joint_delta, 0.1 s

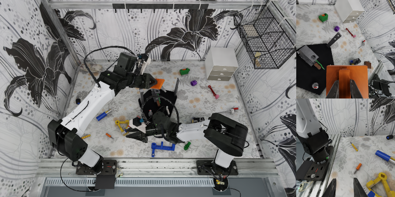R joints 62 102 41 46 -32 -1, 135 139 145, -8 97 -22, 99 6 -11, 28. L joints -30 90 88 -40 30 -22, 329 20 299, 33 -73 -59, -49 -67 55, 15. Camera -125 39 903, 52 1 -86, 0 -100 -1

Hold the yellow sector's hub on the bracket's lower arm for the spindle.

R497580497478537406499 L500500500500500500485
